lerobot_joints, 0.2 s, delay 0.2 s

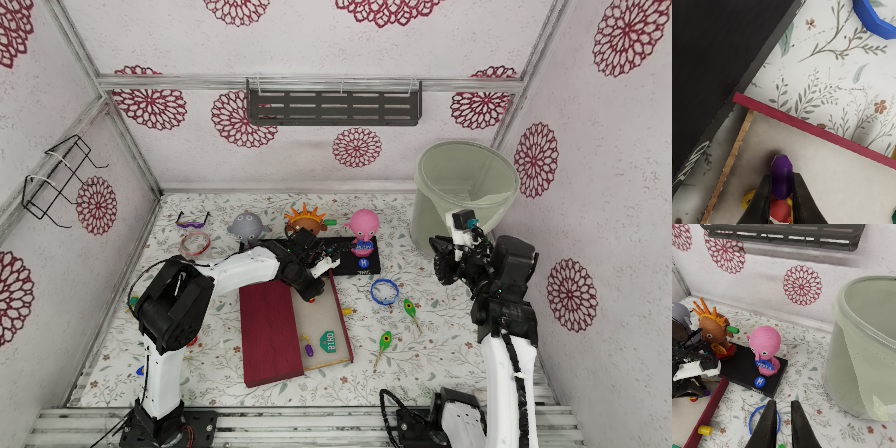R joints -16 50 51 -26 -36 -14, 298 -282 308, 87 37 -32, 39 -92 0, 11. L joints -40 118 81 -33 11 11, 334 -15 37, 15 -37 -92, -81 -57 10, 14. Camera -134 -58 887, 64 -1 -77, -1 -100 1
{"right_j1.pos": -15.5, "right_j2.pos": 49.8, "right_j3.pos": 51.1, "right_j4.pos": -25.8, "right_j5.pos": -36.4, "right_j6.pos": -13.7, "right_grip.pos": 11, "left_j1.pos": -39.6, "left_j2.pos": 118.1, "left_j3.pos": 81.5, "left_j4.pos": -32.7, "left_j5.pos": 10.8, "left_j6.pos": 11.4, "left_grip.pos": 15}

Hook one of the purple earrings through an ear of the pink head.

{"right_j1.pos": -15.5, "right_j2.pos": 49.8, "right_j3.pos": 51.1, "right_j4.pos": -25.8, "right_j5.pos": -36.4, "right_j6.pos": -13.7, "right_grip.pos": 11, "left_j1.pos": -41.1, "left_j2.pos": 106.1, "left_j3.pos": 79.3, "left_j4.pos": -31.2, "left_j5.pos": 7.4, "left_j6.pos": 22.4, "left_grip.pos": 0}
